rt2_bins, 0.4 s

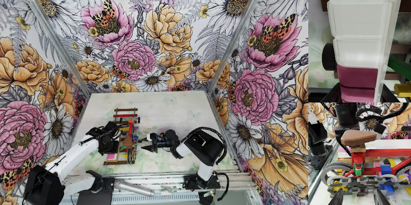R 197 37 126, 1 99 -11, 100 -1 0, 45. L 172 230 90, 3 1 -100, 0 -100 -1, 53. Camera -98 -26 885, 63 -1 -77, -3 -100 0

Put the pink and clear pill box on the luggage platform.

0 128 128 128 128 128 128 131 128 128 121 129 131 128 223
